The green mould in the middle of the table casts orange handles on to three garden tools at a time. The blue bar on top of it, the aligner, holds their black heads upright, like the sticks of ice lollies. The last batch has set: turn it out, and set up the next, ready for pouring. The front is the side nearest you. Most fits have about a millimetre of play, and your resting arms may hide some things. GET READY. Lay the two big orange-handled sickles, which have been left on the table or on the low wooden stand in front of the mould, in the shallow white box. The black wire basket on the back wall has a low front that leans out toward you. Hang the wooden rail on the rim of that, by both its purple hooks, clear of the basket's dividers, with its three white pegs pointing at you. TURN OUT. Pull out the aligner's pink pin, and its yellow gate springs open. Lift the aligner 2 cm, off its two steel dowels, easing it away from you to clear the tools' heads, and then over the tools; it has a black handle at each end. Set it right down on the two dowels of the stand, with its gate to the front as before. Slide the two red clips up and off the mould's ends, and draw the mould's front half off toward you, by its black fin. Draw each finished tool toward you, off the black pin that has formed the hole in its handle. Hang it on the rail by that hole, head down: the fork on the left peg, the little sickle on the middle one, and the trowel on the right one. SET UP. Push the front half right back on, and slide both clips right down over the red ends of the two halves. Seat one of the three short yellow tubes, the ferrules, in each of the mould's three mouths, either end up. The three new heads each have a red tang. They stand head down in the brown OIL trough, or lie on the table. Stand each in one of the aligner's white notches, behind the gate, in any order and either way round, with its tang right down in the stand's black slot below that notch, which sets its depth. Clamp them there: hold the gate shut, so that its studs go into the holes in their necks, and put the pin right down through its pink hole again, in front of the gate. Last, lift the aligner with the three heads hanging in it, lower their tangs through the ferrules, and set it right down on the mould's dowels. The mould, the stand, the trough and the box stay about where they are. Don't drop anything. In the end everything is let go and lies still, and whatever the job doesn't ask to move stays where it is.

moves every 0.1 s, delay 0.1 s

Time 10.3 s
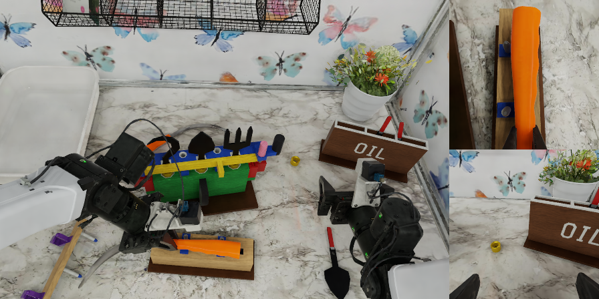C553 R578651348495527596600499506096 L492653312557582492490497401015

L494420499
L491419496500498500490
L488420495498497501490
L480424500497494501490
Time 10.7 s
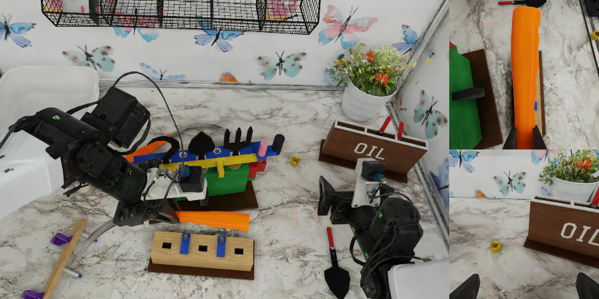C553 R578651348495527596600499506096 L493630315559581496491502400015

L473429505497490501490
L466453513495486502490
L463474517493484503490
L464488519493484503490
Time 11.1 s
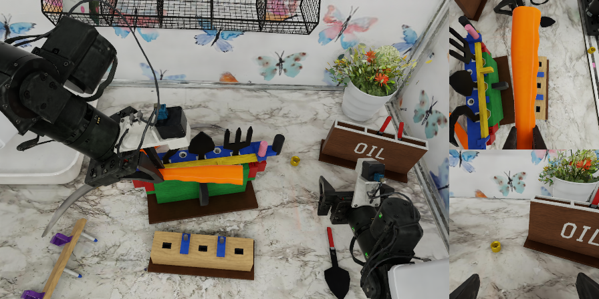C553 R578651348495527596600499506096 L487608321560580504501505400015

L465493523495483502490
L465493526498483501490
L465493528500483500490
L466493531501482500490
